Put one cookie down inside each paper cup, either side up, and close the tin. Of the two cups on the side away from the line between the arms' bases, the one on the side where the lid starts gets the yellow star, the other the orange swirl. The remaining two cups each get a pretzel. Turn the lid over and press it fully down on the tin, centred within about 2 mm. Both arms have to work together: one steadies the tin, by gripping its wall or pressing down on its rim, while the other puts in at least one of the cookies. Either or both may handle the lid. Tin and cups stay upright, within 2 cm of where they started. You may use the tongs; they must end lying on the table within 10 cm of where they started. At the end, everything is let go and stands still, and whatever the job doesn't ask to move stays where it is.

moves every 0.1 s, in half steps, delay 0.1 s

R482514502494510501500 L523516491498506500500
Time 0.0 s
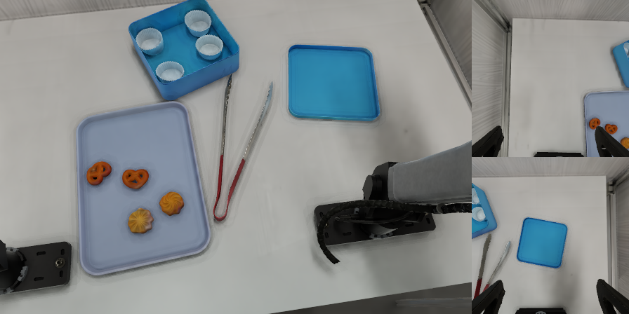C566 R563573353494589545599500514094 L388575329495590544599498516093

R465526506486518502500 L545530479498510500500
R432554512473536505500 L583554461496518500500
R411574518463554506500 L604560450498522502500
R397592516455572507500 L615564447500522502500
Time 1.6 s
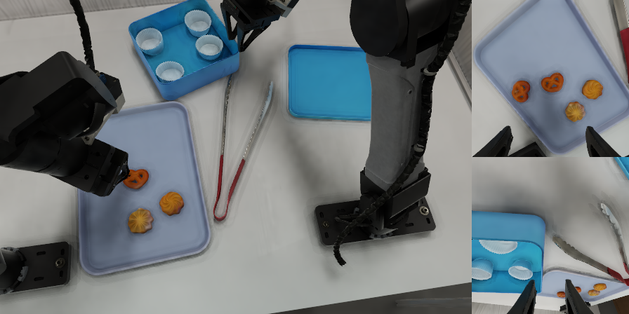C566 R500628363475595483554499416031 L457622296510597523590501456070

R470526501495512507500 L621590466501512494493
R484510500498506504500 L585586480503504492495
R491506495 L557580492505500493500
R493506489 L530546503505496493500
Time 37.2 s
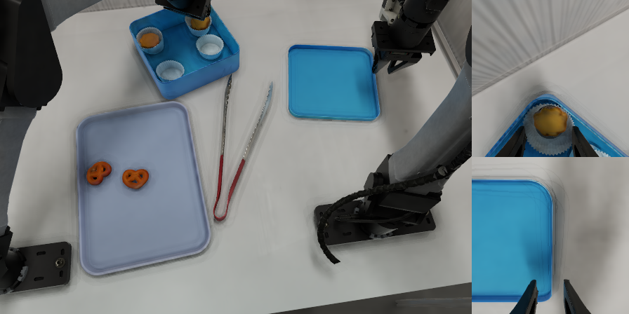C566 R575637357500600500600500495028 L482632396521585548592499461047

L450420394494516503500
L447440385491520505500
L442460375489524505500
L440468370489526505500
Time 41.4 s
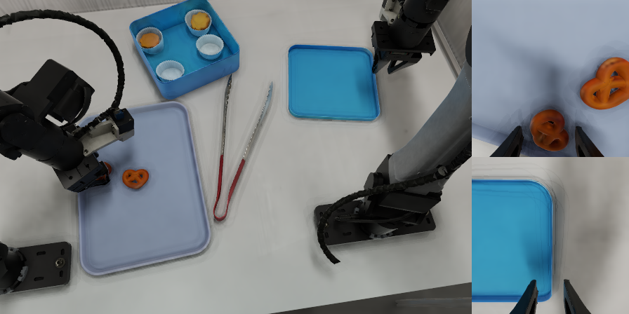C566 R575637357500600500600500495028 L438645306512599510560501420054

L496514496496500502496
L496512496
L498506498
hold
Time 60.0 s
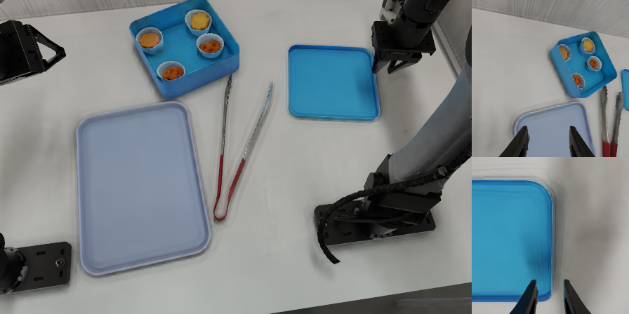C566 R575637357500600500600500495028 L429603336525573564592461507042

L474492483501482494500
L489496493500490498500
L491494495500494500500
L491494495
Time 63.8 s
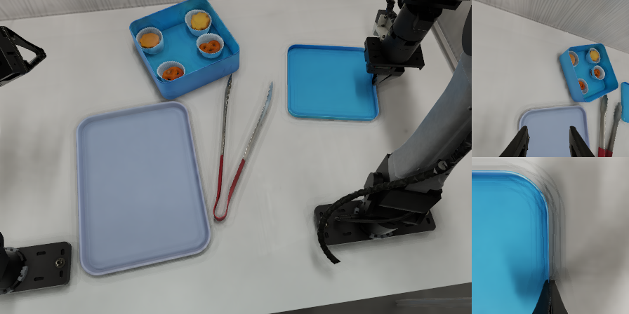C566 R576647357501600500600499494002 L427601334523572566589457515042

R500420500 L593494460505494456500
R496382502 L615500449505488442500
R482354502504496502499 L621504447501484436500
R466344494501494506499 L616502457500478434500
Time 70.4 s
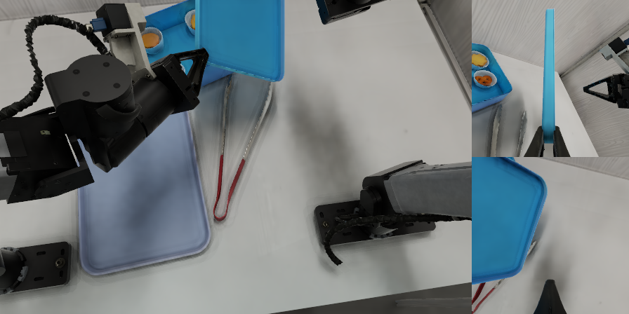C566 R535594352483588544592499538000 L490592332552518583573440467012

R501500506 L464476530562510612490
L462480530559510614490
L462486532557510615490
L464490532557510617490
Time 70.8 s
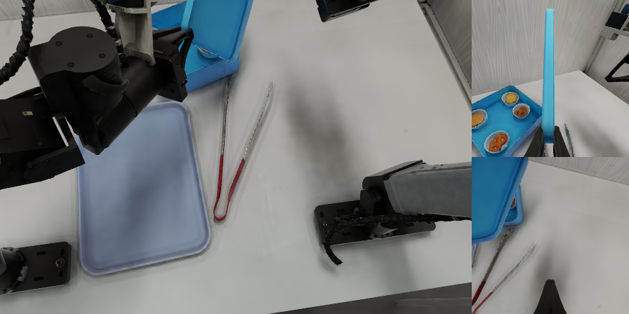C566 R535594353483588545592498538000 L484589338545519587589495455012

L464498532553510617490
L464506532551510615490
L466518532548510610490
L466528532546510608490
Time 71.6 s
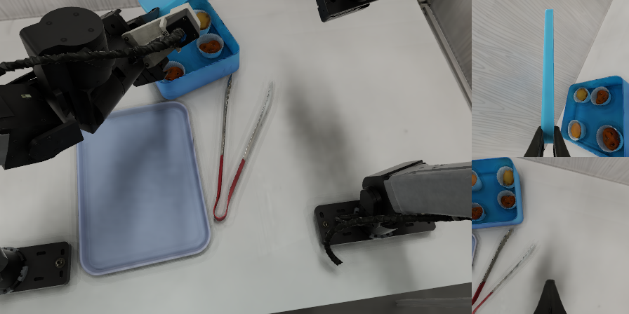C566 R535594353483588545592498539000 L472595349531520593538587469012

L482564518526512573490
L482560516525510565490
L489554511519510546490
L493550505516510534490
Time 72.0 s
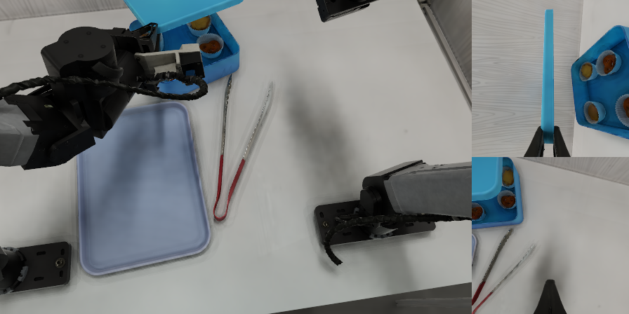C566 R535594353483588545592498539000 L469606353526521594504597477012

L498544498510508519490
L500536496507506509490
L501522494506506503490
L501514494504506498490
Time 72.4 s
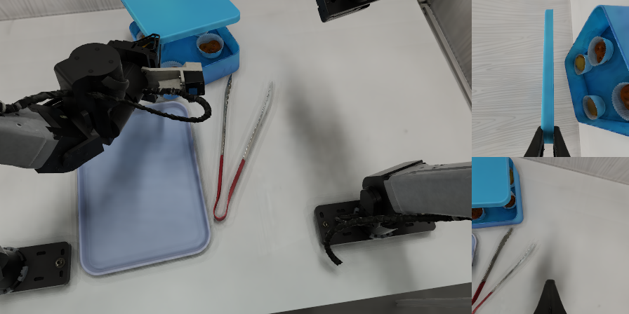C566 R535594352483588545592498539000 L468611354526520595495598481012

L501510492
L501510492
L499516492
L499520492496504502490
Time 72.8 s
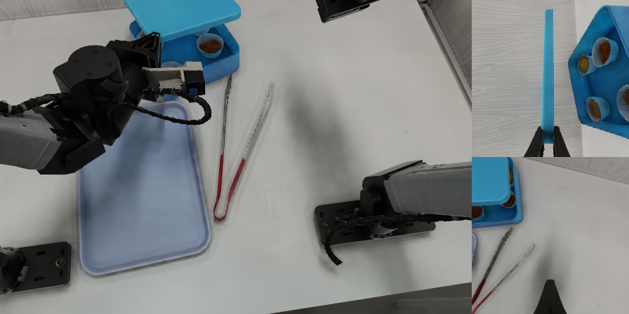C566 R535594352483588545592498539000 L468610354527517595497599484012

L499518492
L500512496
L500506498
hold
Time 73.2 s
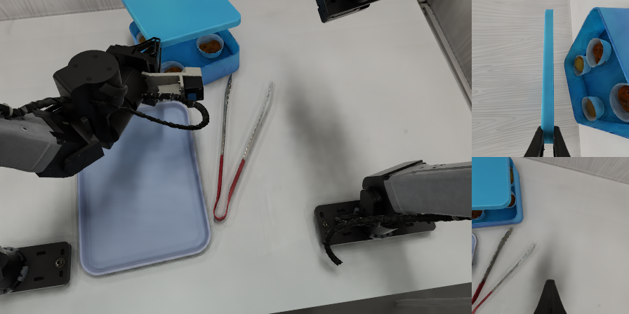C566 R535594352483588545592498539000 L468612353528519594495598482012

hold
hold
hold
L500516498
L502532496502498500490
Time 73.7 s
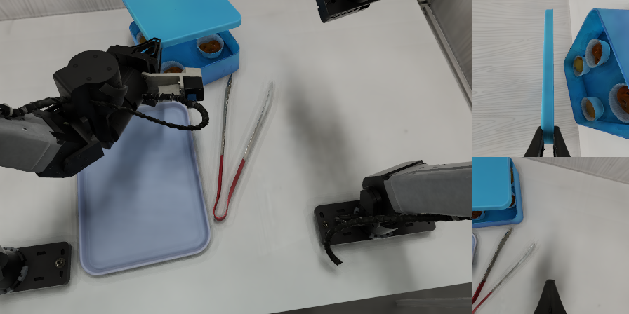C566 R535594352483588545592498539000 L468614353528519594495598482012

L505544494
L507542495
L504522498508496497490
L506508501511496493490
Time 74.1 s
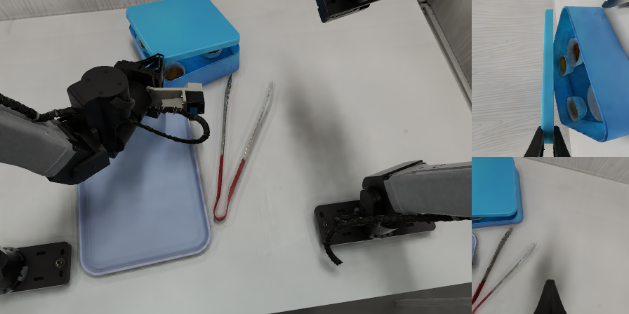C566 R535594352483588545592498539000 L468622353528521594493598480012

L502502498509496495490
L500496498506498497490
L501492494
L503492490
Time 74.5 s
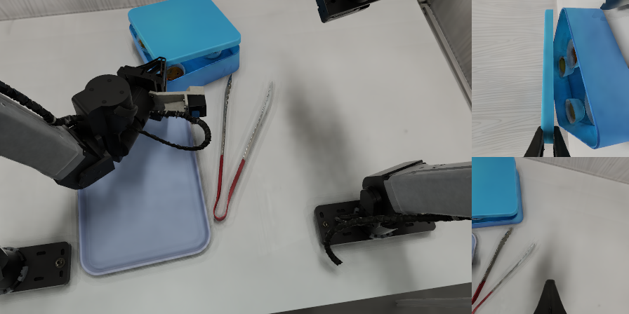C566 R535594352483588545592498539000 L468624353528519594495598482012

L504492486
L504492484
L501490488
L499490494
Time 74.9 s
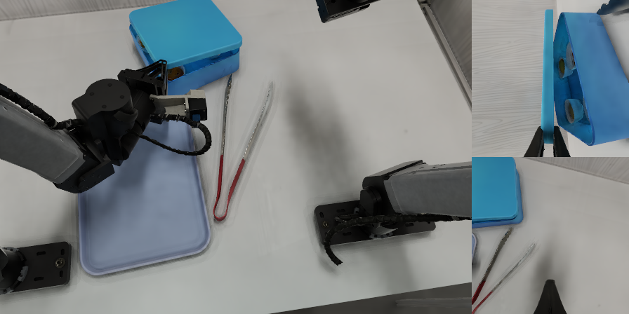C566 R535594352483588545592498539000 L469624351528518594495598482012

L498490496
L500490496
L500490496
L500490496
L500490498
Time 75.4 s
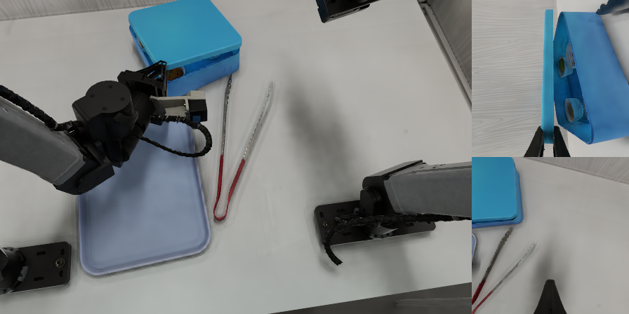C566 R535594352483588545592498539000 L469624350527518594495598483012

L500490498
L500490500
L500492500
hold
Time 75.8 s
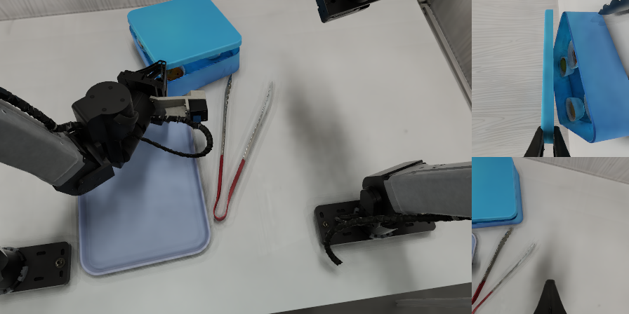C566 R535594352483588545592498539000 L469623350527517595495599483012

hold
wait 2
R500500500500500500509 L498510500498500502509
L498520500
L496528498494502501500
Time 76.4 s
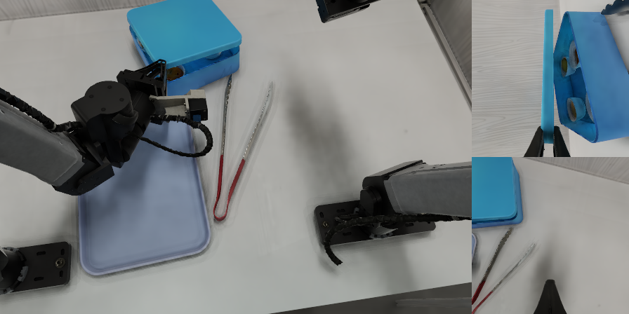C566 R535594352483588545592498539000 L469623350527517595495599483012

L496536498494502501500
L496542498492502501500
L498548498492504501500
L498540496492504501500
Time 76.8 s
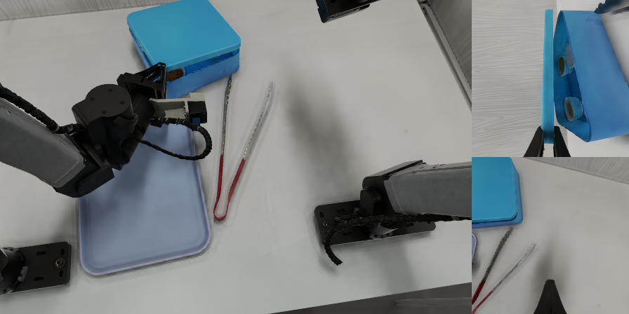C566 R535594352483588545592498539000 L468625350527517595495598483012

L498538496492504503500
L497536494492504503500
L497536492490504503500
L497536490490504503500
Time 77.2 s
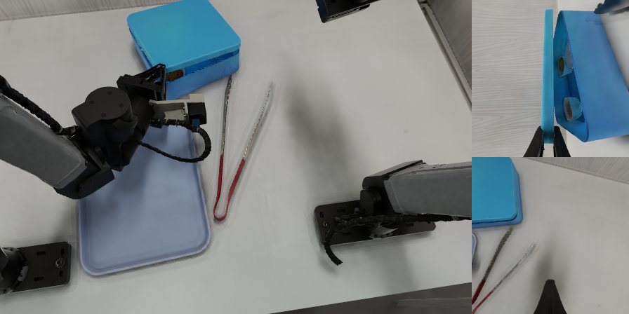C566 R535594352483588545592498539000 L468625349527517595496599484012

L497536488489502505500
L497534490491502505500
L497536492489502505500
R475508509498496498500 L497534494489502505514
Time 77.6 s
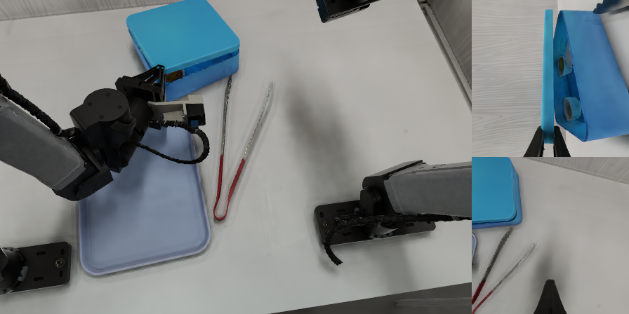C566 R535594352483588545592498539000 L468625349527517595497599484012

R452514519496490498500 L499534494489504505506
R415524537494484497500 L494534479491504505500
R389522552496480498500 L490530467491502505500
R376518562498480498500 L487520456492502503500
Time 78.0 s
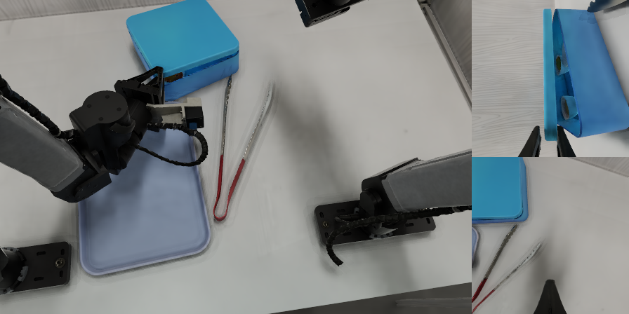C566 R524600355482592536588498548000 L466628347528520594494598481019

R372518564498480498500 L489502454
R376518560498480498500 L490484467492498499507
R381518557498480498500 L489482477486496502507
R385520551496480498500 L488486483477496507510
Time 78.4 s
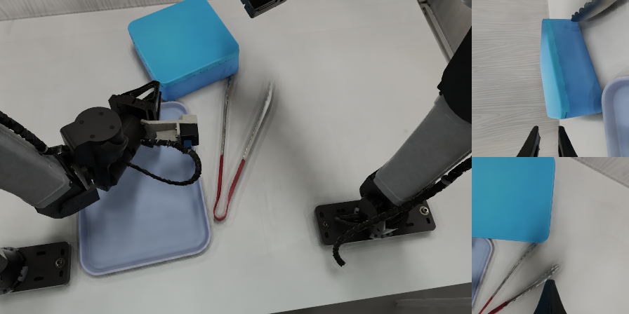C566 R504606365480594529581498559000 L466624340530521593495598480025

R388520546496480496500 L486498482470496513506
R397526537493478493500 L488508481464498518510
R402530529491478493500 L490510481459500522508
R413542524491478491500 L491508477455500523512
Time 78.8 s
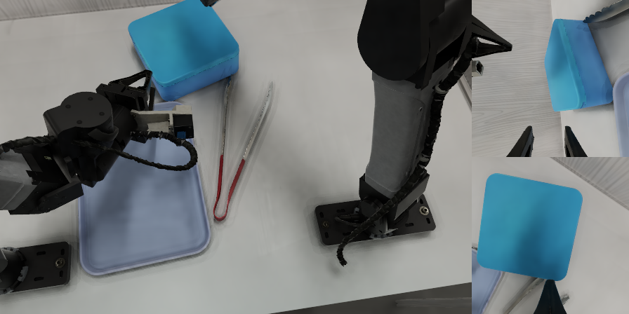C566 R486610374479594526575498566000 L465617338528529591495595471037

R419552519489480491500 L489508473451502523508
R445564506489484493500 L487514470453502523509
R466572496491488495500 L486520468453502523506
R487550486493492495500 L487530472463502520500
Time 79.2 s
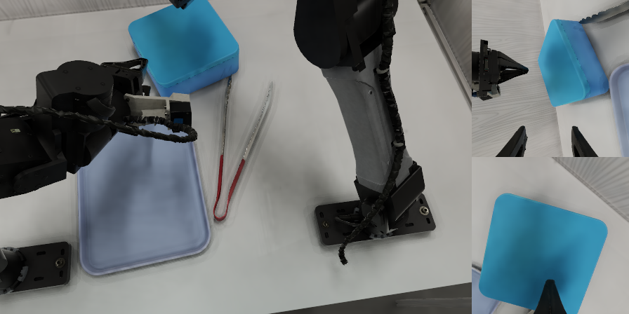C566 R476619378481596521570498572000 L464613336526545585490589456049

R489528491496494500500 L488530479474502515500
R487514494 L492526485483502510500
R487512494 L497514492489502505500
R489514493 L500504496492500501500
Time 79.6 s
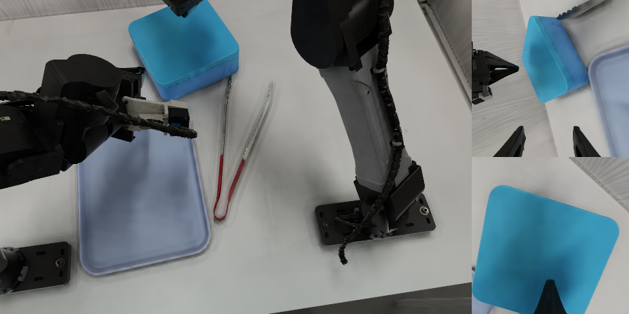C566 R476621378481596521569498572000 L462616334523554581484584448049

R491514493 L502500498
R491514493 L504496498
R495512493 L506496501
R496508496
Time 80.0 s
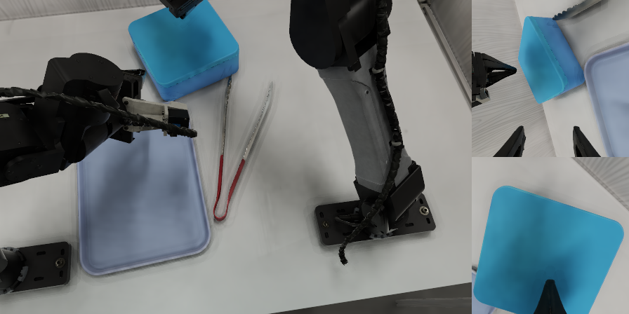C566 R475622377481596519568499573000 L463616333523556579484583446049

R500504498
hold
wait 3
R498520498502500500490
R494540495
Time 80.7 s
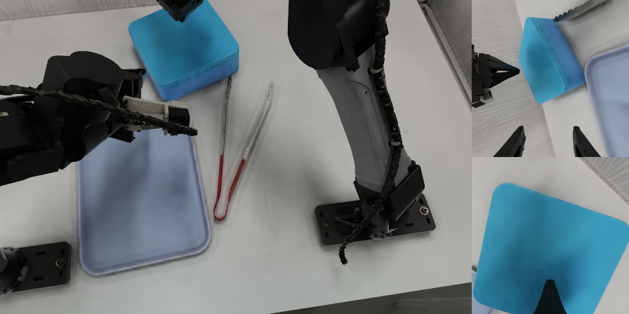C566 R475626376482597518568499574000 L463616333523556579484583446049

R493544493
R488524503506498505500
R487508511509500507500
R491506511507500507500
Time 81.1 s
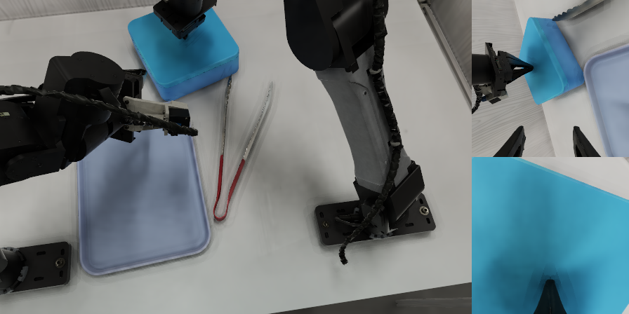C566 R475633375482597517567499574000 L463616333523557579484582446049

R493508509506500505500
R495516506
R497516506
R500516502
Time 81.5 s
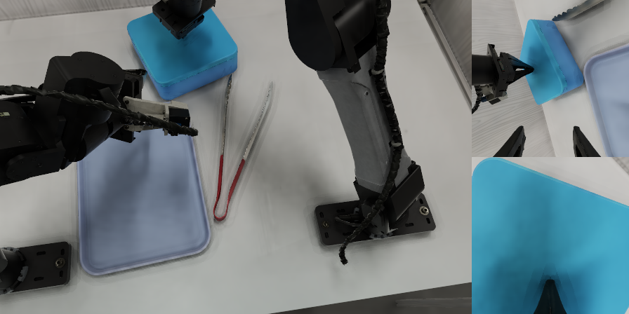C566 R474633376480596519567499574000 L463616333523557579484582446049

R500492500
R502468498
R524430501498502500514
R544396505500502500510
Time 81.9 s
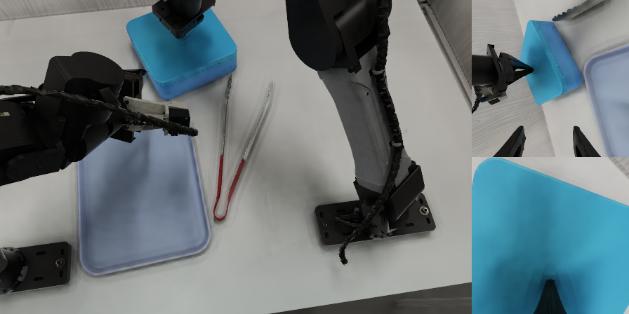C566 R474631376480596519567499575003 L463616333523557579484582446049

R591398510500502500527
R633404515502502500519
R659410518504502502531
R657418518504500502520
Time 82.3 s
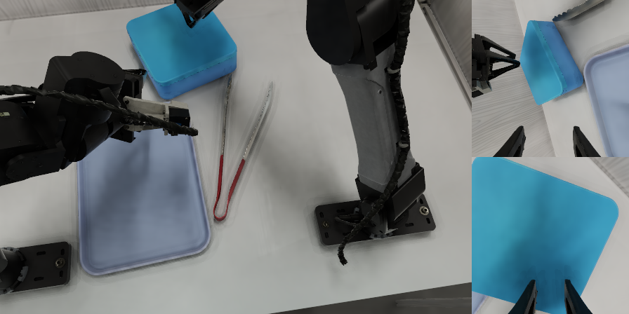C566 R490621378481597518568500573040 L463616333523557579484582446049

R622436510504496502520
R592450503502492502511
R553464490502492502506
R526468487502492502500
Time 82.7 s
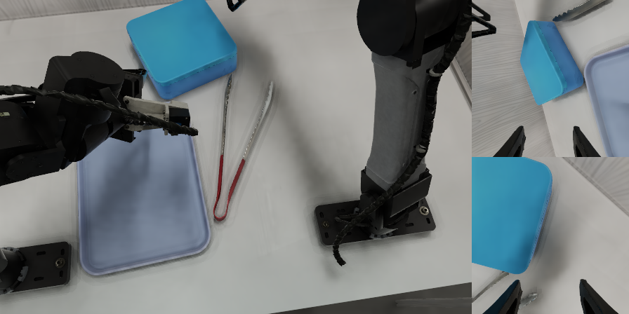C566 R507616382481597518569500573060 L463616333523556579484583446049

R510468487504496502500
R507466491
R507466491
R507466491
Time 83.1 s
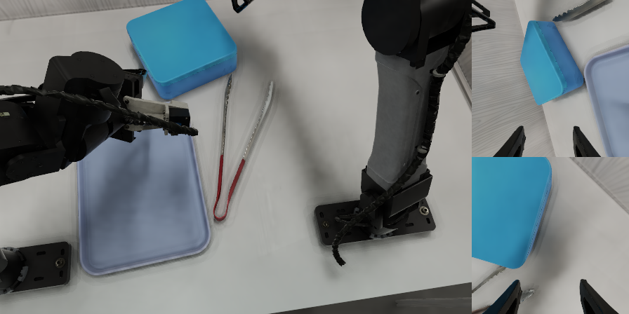C566 R508616381481597517567500574060 L463616333523556579484583446049

R505468493
R505480494
R504496498
R502504500
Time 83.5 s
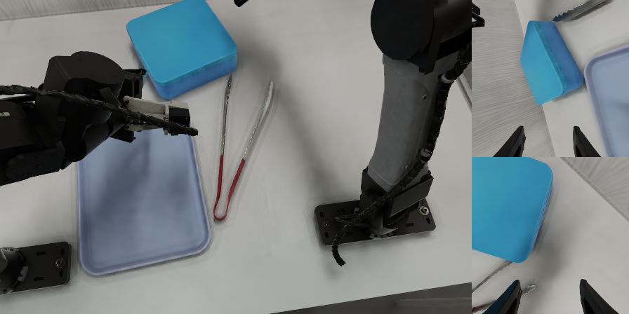C566 R508612380479596520567499574060 L463616333523556579484583446049

R500504502
R500504502
R500504502
R500504502
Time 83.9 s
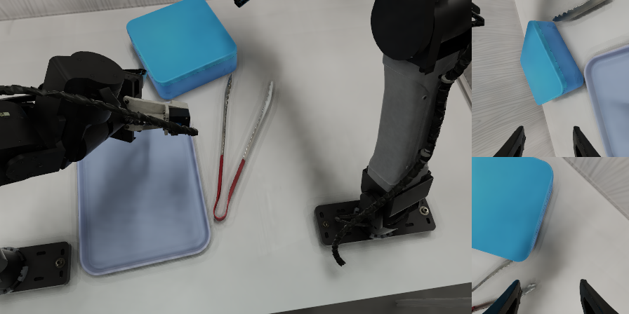C566 R508612380480596519567499574060 L463616333523556579484583446049

R500504502
R500504502
R500504502
hold
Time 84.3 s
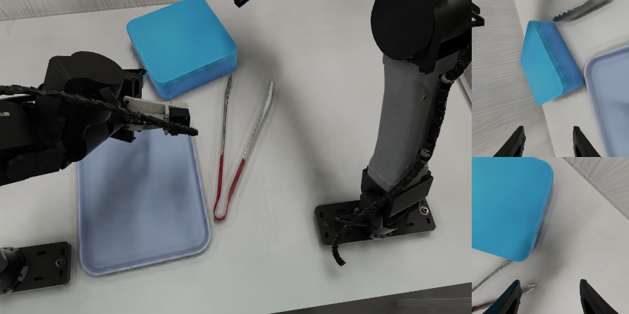C566 R508612380480596519567499574060 L463616333523556579484583446049

R498504502
R498504502
hold
hold
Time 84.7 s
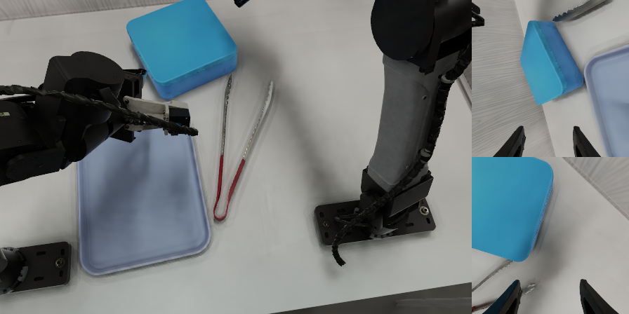C566 R508612380480596519567499574060 L463616333523556579484583446049

done
